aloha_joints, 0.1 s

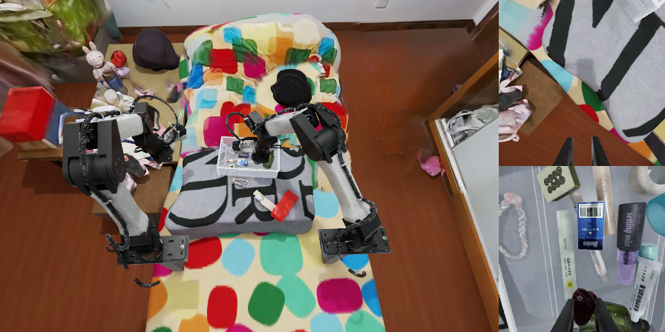R joints 34 143 93 -34 -8 -47, 367 -32 60, 2 17 -98, 99 -15 -1, 19. L joints 3 104 59 -39 10 53, 326 300 174, 12 -16 -98, -77 -64 1, 16. Camera -174 21 996, 48 -2 -88, -4 -100 0
[0.051, 1.807, 1.029, -0.683, 0.167, 0.921, 0.17, 0.601, 2.488, 1.618, -0.589, -0.134, -0.815, 0.20]

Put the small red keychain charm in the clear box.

[0.051, 1.807, 1.029, -0.683, 0.167, 0.921, 0.17, 0.601, 2.515, 1.623, -0.562, -0.161, -0.831, 0.08]
